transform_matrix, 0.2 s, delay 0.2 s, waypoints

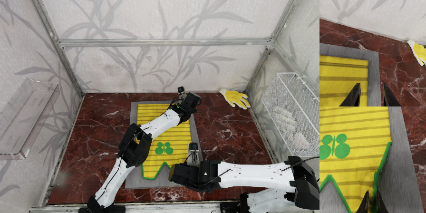R 163 -68 142, 64 4 -77, -3 -100 -8, 11. L 503 -104 153, 79 -21 -58, 1 -94 35, 33. Camera -145 65 897, 65 -2 -76, -2 -100 0
right matrix: 0.770 -0.032 0.638 0.163 -0.073 -0.997 0.038 -0.068 0.634 -0.076 -0.769 0.142; gripper: 0.011
left matrix: 0.618 0.005 0.786 0.503 0.279 -0.936 -0.214 -0.104 0.735 0.351 -0.580 0.153; gripper: 0.033

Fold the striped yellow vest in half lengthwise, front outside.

right matrix: 0.770 -0.031 0.637 0.164 -0.070 -0.997 0.035 -0.068 0.634 -0.071 -0.770 0.141; gripper: 0.000
left matrix: 0.625 0.013 0.781 0.506 0.270 -0.942 -0.201 -0.106 0.733 0.336 -0.592 0.114; gripper: 0.032
